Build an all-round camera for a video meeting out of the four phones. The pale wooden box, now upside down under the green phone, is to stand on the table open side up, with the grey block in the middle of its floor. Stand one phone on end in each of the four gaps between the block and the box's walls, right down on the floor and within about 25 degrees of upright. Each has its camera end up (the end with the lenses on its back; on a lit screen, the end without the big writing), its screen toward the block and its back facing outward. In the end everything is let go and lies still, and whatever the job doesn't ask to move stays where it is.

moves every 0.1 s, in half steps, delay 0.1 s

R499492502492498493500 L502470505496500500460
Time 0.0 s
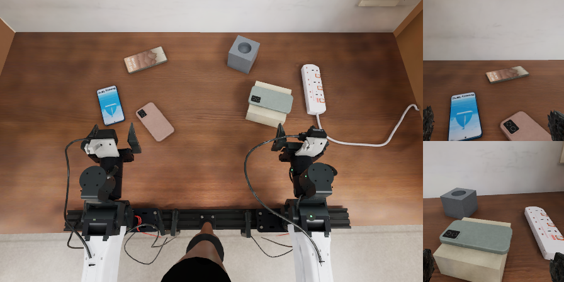C570 R565659319504512599600506495091 L434656318491508599599507508091

R498482504484496487500 L503442511493502501460
R496468503483496482500 L501406514494502499460
R494446503493494483500 L501398510501502498460
R495444504494494481500 L503404520500502500460
R493452508489492478500 L504408530496502498480
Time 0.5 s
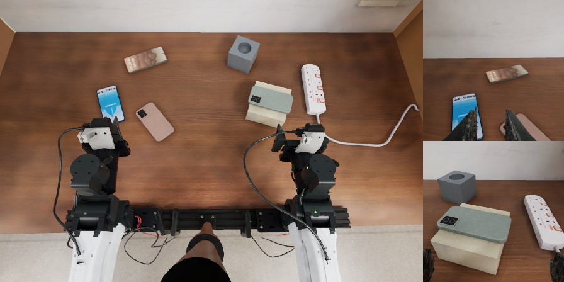C570 R564660319504527596600499496091 L435647320492516598599507507001

R493450510487490477500 L506400540494502499500
R493454508493490480500 L506412531
R494454511493490480500 L505416537498502499500
R492454514491488479500 L506418547496502498500
R493452517487488477500 L507410558496504498500
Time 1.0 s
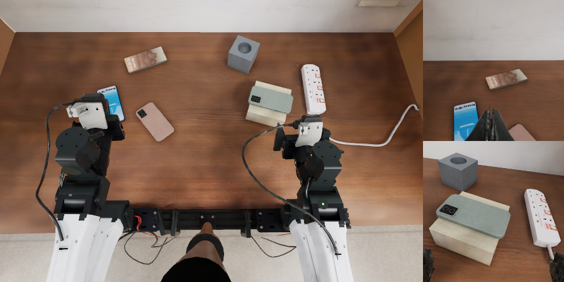C570 R564657320503538592599488501091 L435636327492524597600507506000

R492454514493490483500 L506426544
R493454517494488481500 L507432549499502497500
R494456519490488481500 L509434559499504497500
R493456521487486477500 L510428574497504496500
R494458519493488483500 L510440553
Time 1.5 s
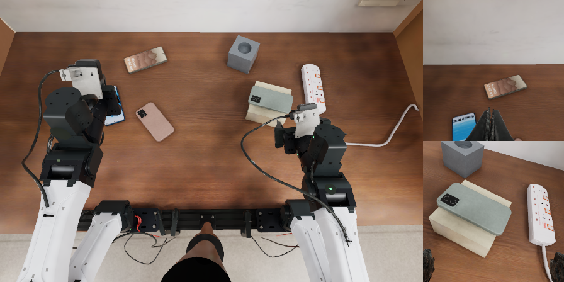C570 R562655323502553585597478512091 L435626341493532595600508505000

R494458519495486484500 L511444556499504497500
R495460522492486482500 L512444566500504496500
R494458528488484480500 L512442582499504497500
R494460524495486484500 L511456559
R493460526495484484500 L512460561500504496500
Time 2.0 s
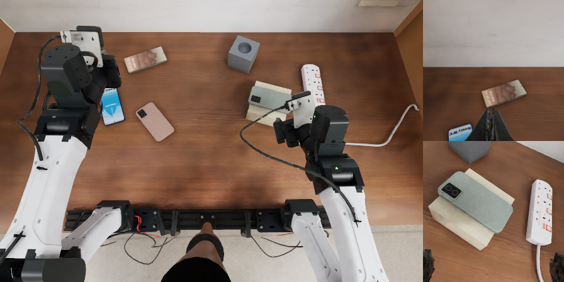C570 R562653326501562578594472521091 L436623354493538592600508504000

R493466526491484484500 L512462570500504496500
R492460532490482481500 L514464587498504495500
R492464527494484485500 L513472564
R492468527494482485500 L514474562500504496500
R493466530492482485500 L513476568500504496500
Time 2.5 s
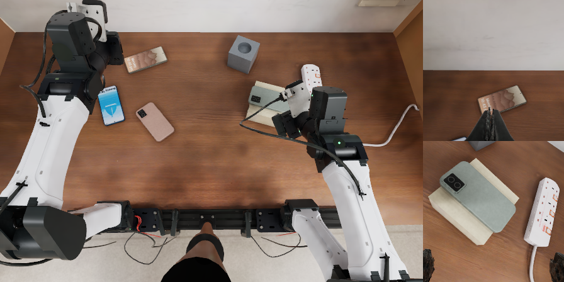C570 R561653330501573569588467534091 L436622368494543590600507503000

R492468536489480483500 L513480585497504496500
R491470529493482487500 L513488564
R493472530493482487500 L513490564500504496500
R492474532492480486500 L514492571500504496500
R490476540490478485500 L515498586500504496500
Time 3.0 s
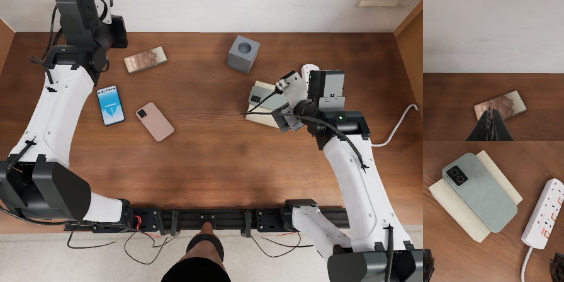C570 R561653334501580560582466545091 L437624381495547588600506502000

R490478531494482490500 L513502564
R490480531492480489500 L513508560497504496500
R489480533491478488500 L515504565497504496500
R487484541488476489500 L516510579498504495500
R489484533493480492500 L513512560
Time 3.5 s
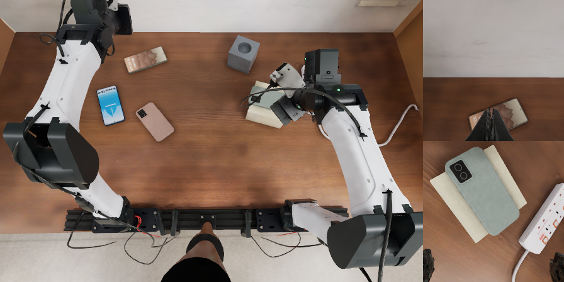C570 R560654339501588547574468559091 L438631396496552585600505501000

R489486533493478492500 L515520556499502497500
R486488534489476492500 L515520560499502497500
R485492540487474491500 L514526571497502496500
R486492534492478493500 L510524553
R487494532492478493500 L511528551497502496500
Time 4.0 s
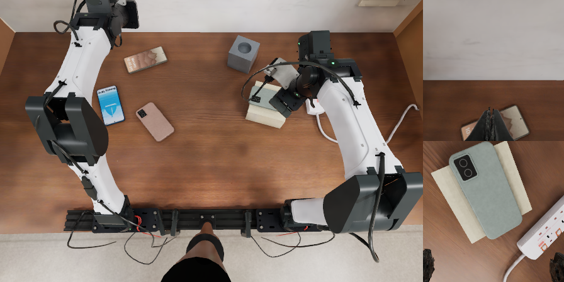C570 R559656343501593537566472570091 L439639406497557582600505500000

R486496534489476494500 L512528554500504496500
R485502540488474493500 L513538564500504496500
R487500532491478495500 L513534548
R487502529490478497500 L512540545497502496500
R486504531488476496500 L511540547497502496500
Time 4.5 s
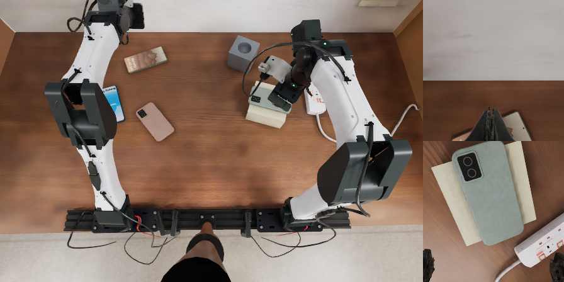C570 R558659347501597525556479580091 L439651415498560580600504499000

R483512536486472497500 L512548554498502495500
R484510530490478497500 L512542541
R485512528491476500500 L512548536496502495500
R487514527488476501500 L511548538497502496500
R487522532485474499500 L513554543498502495500
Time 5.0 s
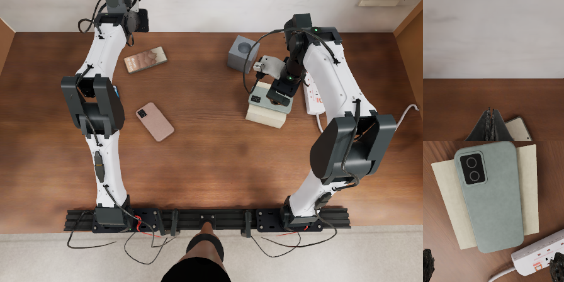C570 R557664351502599514546487588091 L440662423499564577600503499000

R487518527488478501500 L514548533
R487524520490480501500 L514554528497502496500
R487526516492480502500 L514552528497502496500
R487532516492482502500 L514554528
R488530514492482502500 L513552526497504496500
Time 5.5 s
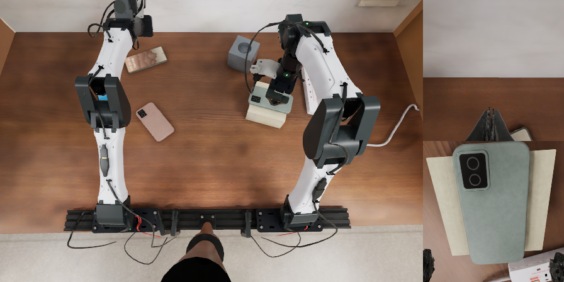C570 R557671354502600503536497593091 L440676428499567574600503499000

R489512512498486504500 L512544520
R489498512503490504500 L513530518
R489492512503494504500 L510520515502502496500
R489492512503494504500 L510518515
R489492512504496505500 L509520512
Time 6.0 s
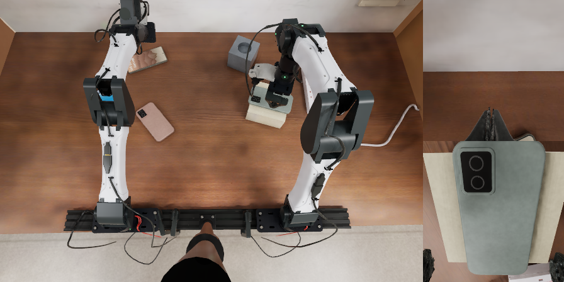C570 R557674354503600499532500595091 L441685430500569572600502498000

R489492512503496504500 L511518508
R490494510 L510514510
R493498505 L510518510
R496502500 L511526508499502497500
L511528506
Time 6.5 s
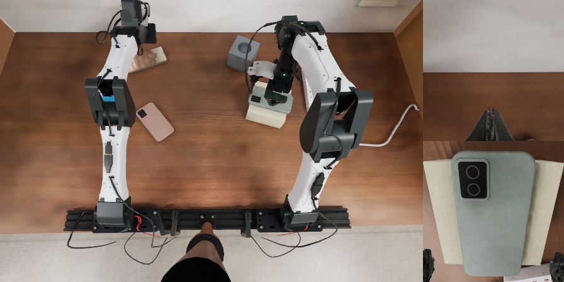C570 R555673355501600501530499595091 L441687431500569572600502498000

L511520506
L511504506
L511492508
L511492508
L511492508
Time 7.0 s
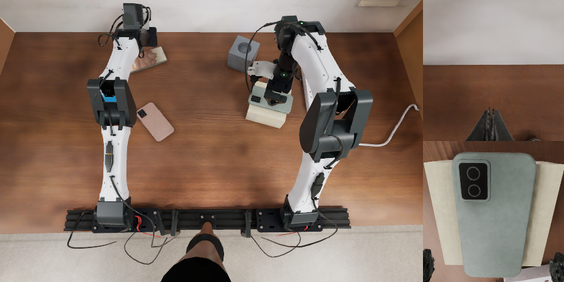C570 R555673355501600500530499595091 L441691430500571571600502498000

L511496506
L505502503
L502504501
hold
hold
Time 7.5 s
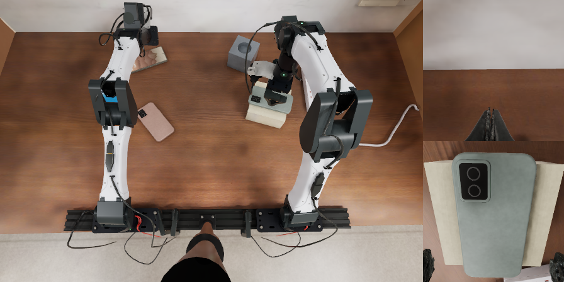C570 R555673355501600500530499595091 L442690431502570572600501497000

hold
R503524490496500500500 L499522502498500499500
R503548481492500498500 L497546501496500500500
R503562479491500500500 L498572495491500500500
R501560485494500499500 L498586487488500501500
R503538490 L497558489493500501500
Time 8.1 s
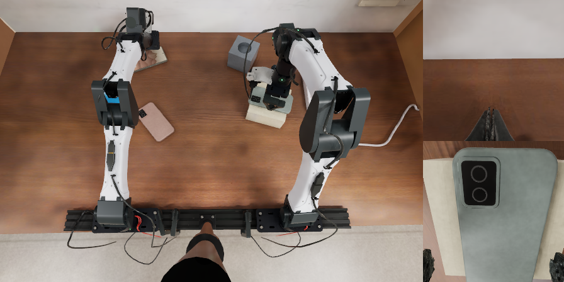C570 R555680353501600498530502595091 L442697431502572570600500497000

R501534494 L499522488
R500538500500500500500 L499498488498500499500
R502528505503500499500 L502502483496500500500
R501512503503500499500 L504510475493500501500
L512512470491502500500
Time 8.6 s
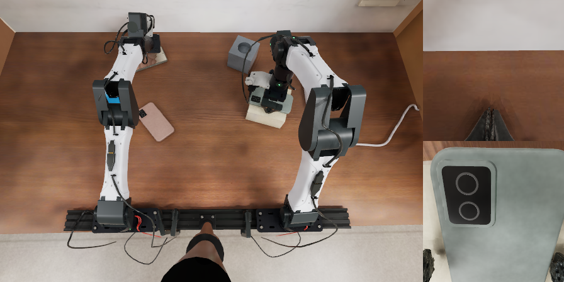C570 R555685354501600499530501595091 L442701430502572570600500497000

L519514465488504501500
L529514450484506500500
L537514436481506501500
L542514427478508502500
L542514427477508501500
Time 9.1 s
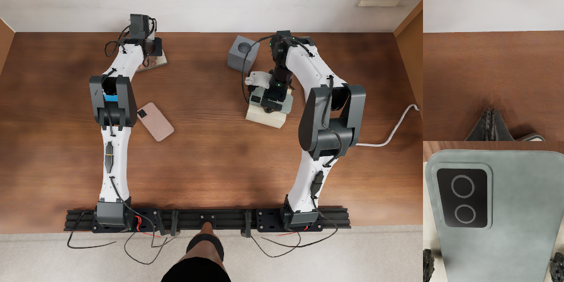C570 R555686355501600499530501595091 L446700424503576565600500495000

L535514423476508503500
L529514418476506503500
L523512415476506503500
L519512415476506503500
L513512414476504503500
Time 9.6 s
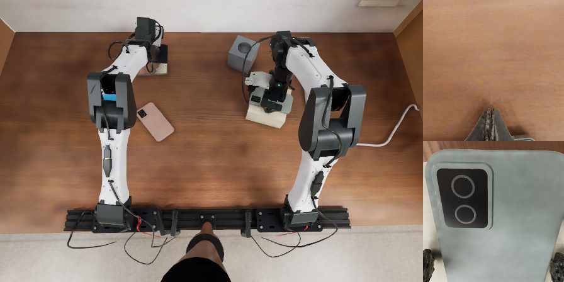C570 R555686355501600500530500595091 L452700412505582557600500491000

L506510414476504503500
L501508414478502504500
L497506414478502504500
L492510418478500504500
L488516425478500502500
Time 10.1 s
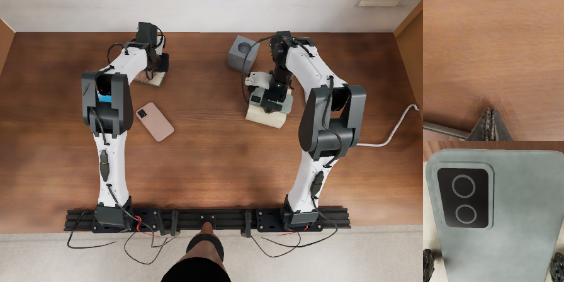C570 R555686354501600500530500595091 L453701400505588547599500490000

L495494450483500502500
L500478466487500502500
L502472480493500501500
L504460493
L503450499
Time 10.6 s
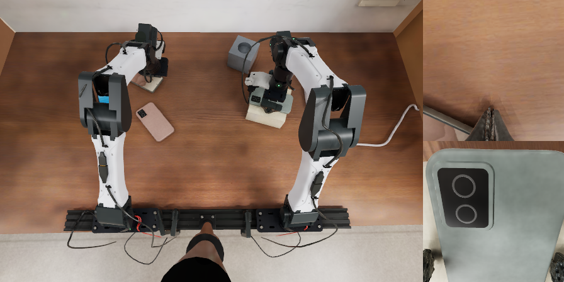C570 R555686354501600500530500595091 L453701394504592538599500489000

L503444506
L503442511506498501500
L503444511507498499500
L502450508506498501500
L499452506
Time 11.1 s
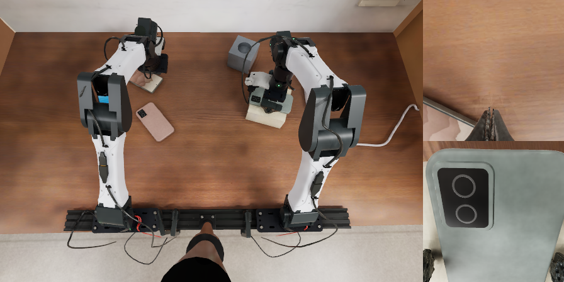C570 R555686354501600500530500595091 L453696394504593537599500490000

L499452506
L499456506506500501500
L500464504
L499468502
L499470502
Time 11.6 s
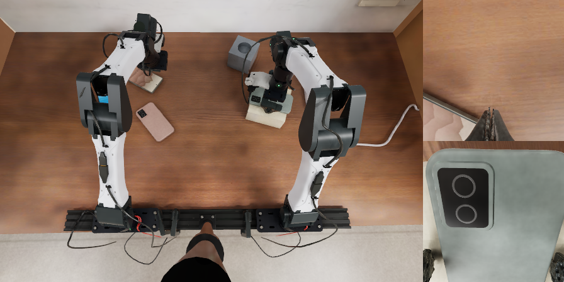C570 R555686354501600500530500595091 L453693395504593537600499490000

L499472502
L499472502
L499472502
L498472504
L498472504
L500478504
